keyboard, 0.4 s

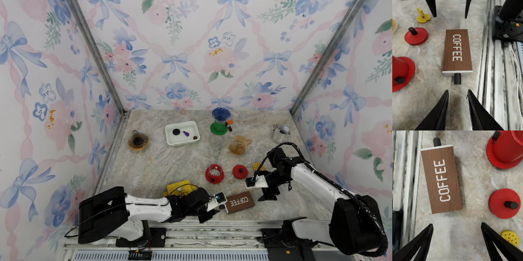R 289 812 302, -38 92 -5, -12 1 99, 86. L 91 827 229, 72 67 20, 26 1 -97, 33. Camera 879, 1 78 63, 100 -1 0

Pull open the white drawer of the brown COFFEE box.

R> a2 f3 s5 i1 q4 j1
